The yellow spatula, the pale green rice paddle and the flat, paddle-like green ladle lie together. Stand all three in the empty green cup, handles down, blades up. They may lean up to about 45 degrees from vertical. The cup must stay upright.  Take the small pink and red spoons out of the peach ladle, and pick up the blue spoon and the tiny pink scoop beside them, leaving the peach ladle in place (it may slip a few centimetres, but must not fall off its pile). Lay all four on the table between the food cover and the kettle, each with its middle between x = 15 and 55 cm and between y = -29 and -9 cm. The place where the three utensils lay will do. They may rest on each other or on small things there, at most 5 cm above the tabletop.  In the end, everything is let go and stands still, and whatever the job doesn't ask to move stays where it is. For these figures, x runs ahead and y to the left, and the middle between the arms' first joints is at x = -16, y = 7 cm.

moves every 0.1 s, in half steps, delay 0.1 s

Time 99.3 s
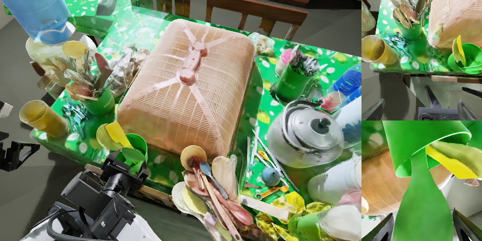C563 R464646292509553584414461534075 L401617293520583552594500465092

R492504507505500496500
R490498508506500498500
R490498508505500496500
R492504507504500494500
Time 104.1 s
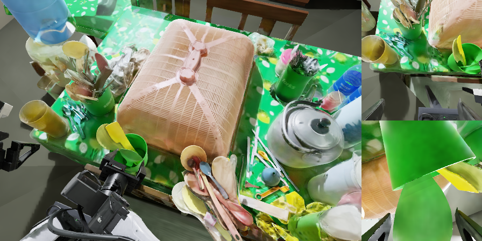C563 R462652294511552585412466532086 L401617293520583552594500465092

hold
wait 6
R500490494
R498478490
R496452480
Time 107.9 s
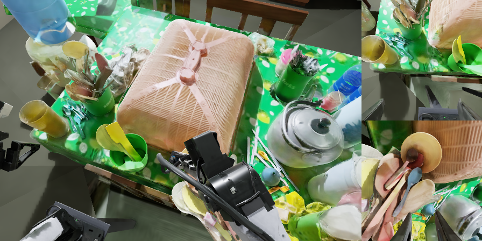C563 R525640280509593537538463585027 L401617293520583552594500465092

R540516454481546540500
R537522451478546537500
R532526449475546535500
R527526449475548534500
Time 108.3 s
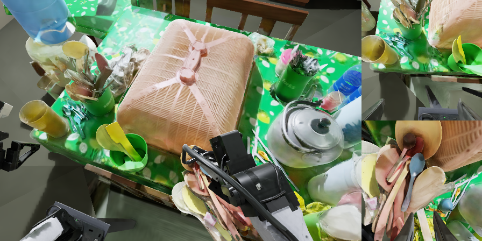C563 R533643276503596526561477576023 L401617293520583552594500465092

R525526449475548534500
R518528452475544529500
R511528457478538526500
R501518465485528521500
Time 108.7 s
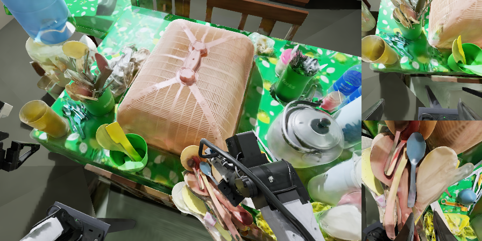C563 R538649271497599514577493563023 L401617293520583552594500465092

R497518471485520517500
R492518475486514514500
R493524477485510510500
R495528476484508508500
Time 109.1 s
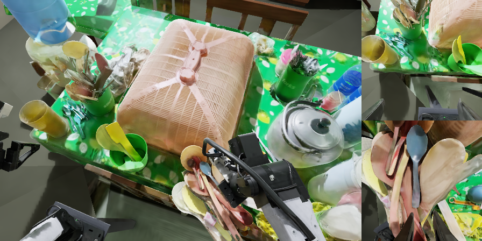C563 R537651269493599510582499558023 L401617293520583552594500465092

R496528478484508508500
R494528479484506508500
R492526480486506508500
R492528480483504507500
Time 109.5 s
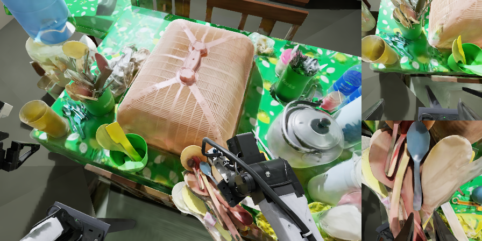C563 R537654269493600507582502557023 L401617293520583552594500465092

R492524480485504506500
R495518483488504507500
R495512483492506507500
R495508483492506507500
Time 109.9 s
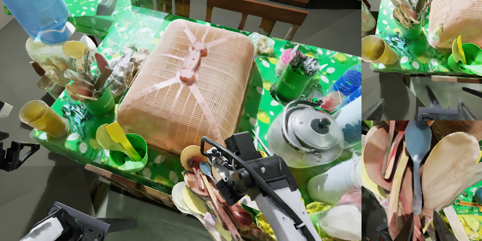C563 R537656269493600504582503557023 L401617293520583552594500465092

R495508481492506507500
R495508481492506507500
R495508481492504507500
R495508481492504507500
R495508481492504507500
R495508481492504507500
R495508481492504507500
R495508481492504507500
R496506484494504507500
R498502490495504504500
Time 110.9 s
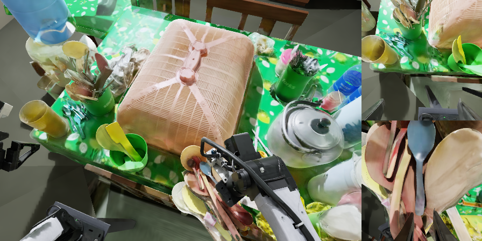C563 R536657268492600502582506556023 L401617293520583552594500465092

R500498494
R500496496
hold
hold
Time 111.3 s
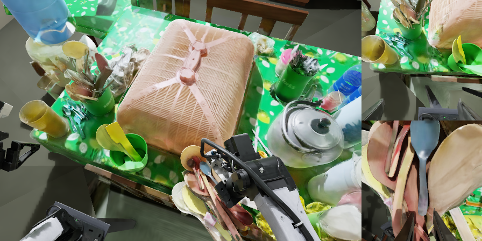C563 R536657267491600500583508556023 L401617293520583552594500465092

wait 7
R500502500
R500508500497500499500
R501514497
R500520496493498498500
R500526494490498497500
R500528494490498497500
R498532494489498498500
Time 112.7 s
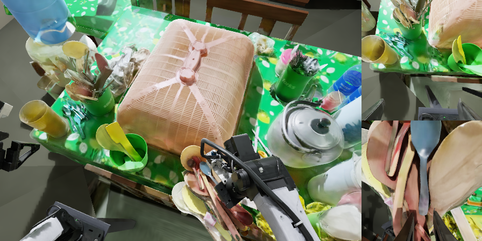C563 R536658266491600499583508555023 L401617293520583552594500465092

R498534494489498498500
R499530496490498497500
R499524496492498497500
R499520496493498498500
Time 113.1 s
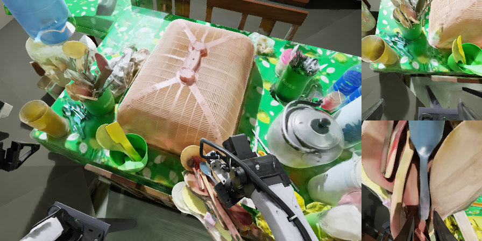C563 R536660266491600496583509555023 L401617293520583552594500465092

R501518497495498498500
R501518497495498498500
R500518496495498498500
R500518496495498498500
R500518496495498498500
R499516498
R499516498
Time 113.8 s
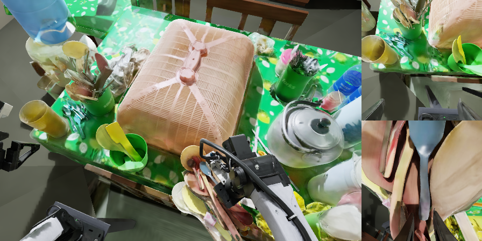C563 R536661266491600495583510555023 L401617293520583552594500465092

R499516498
R501516497
R502516499
R499516498
R499516498
R499516498
R502516499
R501516497
R501516497
R500516500
R500514500
R501512502
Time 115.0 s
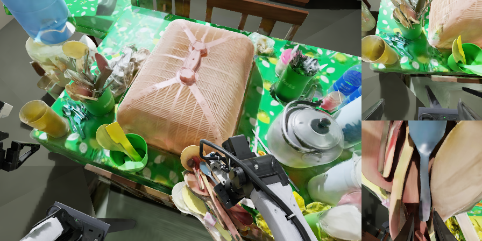C563 R536661265492599495583510555023 L401617293520583552594500465092

R501512502
R501512502
R501512502
R500512500
R500510500
R501508502
R501506502
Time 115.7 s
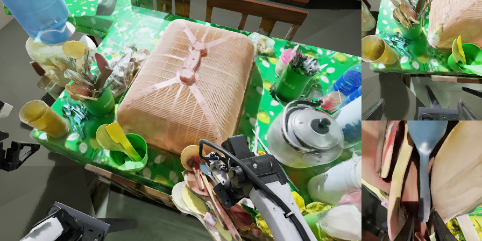C563 R536662265492599494583510555023 L401617293520583552594500465092

R501506502
R501506502
R501506502
R501506502
R500504500
R500504500
R500504500
R500504500
hold
hold
R502504499
R501504497
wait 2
R501502497497500499495
R501502497497500499495
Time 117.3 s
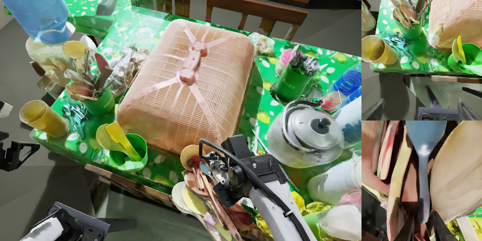C563 R536662266492599494583510555022 L401617293520583552594500465092

R501502497497500499494
R501502497497500499494
R501502497499500498494
R502502499499500498494
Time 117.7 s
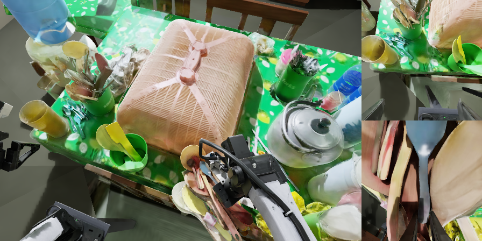C563 R536662266492599494583510555015 L401617293520583552594500465092

R501502497499500498495
R501502497498500501495
R501502497498500501507
hold
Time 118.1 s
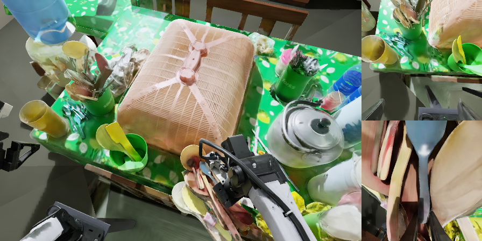C563 R536663266492599494583510555014 L401617293520583552594500465092

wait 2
R501490497504500500500
R501476497509500501500
R505454496516500502500
R509432496526502505500
R523418508532510505500
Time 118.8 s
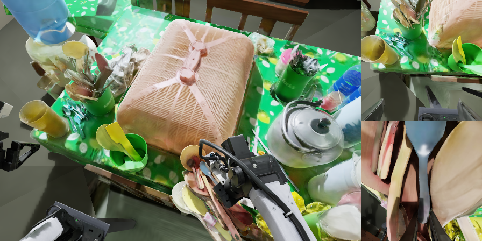C563 R536662265492599495583510555014 L401617293520583552594500465092

R533414519536516505500
R555432536533528502500
R568444548530538501500
R577454554525544499500
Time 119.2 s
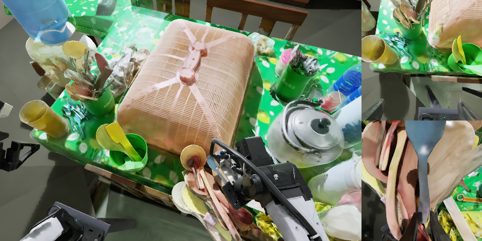C563 R541655267490599506587506549014 L401617293520583552594500465092

R580454557525546499500
R561454551523538499500
R562458555523538499500
R566464560521540498500
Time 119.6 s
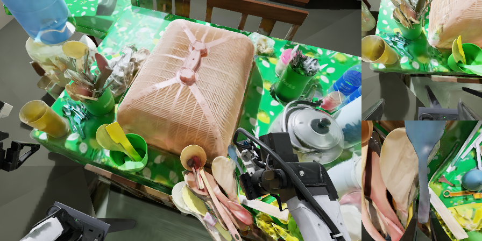C563 R551654272492599513594503533014 L401617293520583552594500465092

R561466556521536498500
R563468557520538496500
R567470562521542498500
R557468553520536496500
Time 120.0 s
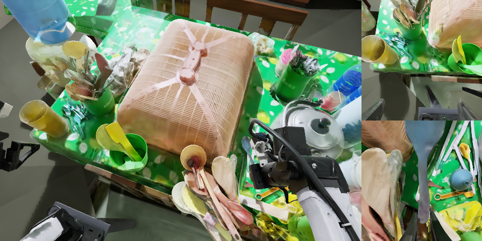C563 R560654279495598518599502517014 L401617293520583552594500465092

R553484552516536498500
R549496558516536498500
R545518566514536499500
R535532562512534497500
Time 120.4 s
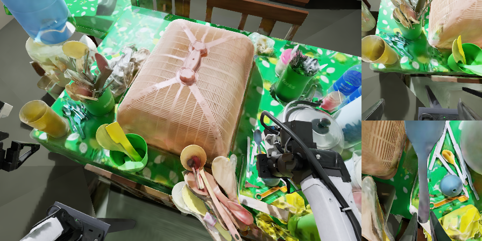C563 R568659287500598522600501499014 L401617293520583552594500465092

R523518549509526496500
R513526540507522497500
R508534542507520497500
R504548543506520498500
